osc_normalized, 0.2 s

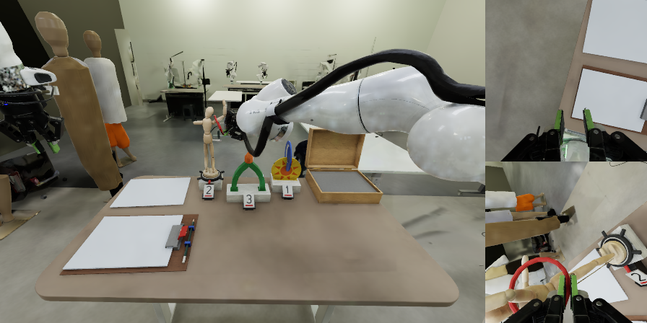R 700 81 279, 53 60 -60, -42 -43 -80, 6. L 412 559 323, 17 6 -98, 32 -95 0, 26. Camera -87 5 555, 89 0 -46, 1 -100 1

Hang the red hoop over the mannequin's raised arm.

[0.000, 0.000, 0.000, 0.000, 0.000, 0.000, 0.46, 0.082, -0.039, -0.025, -0.012, -0.001, 0.025, 1.00]
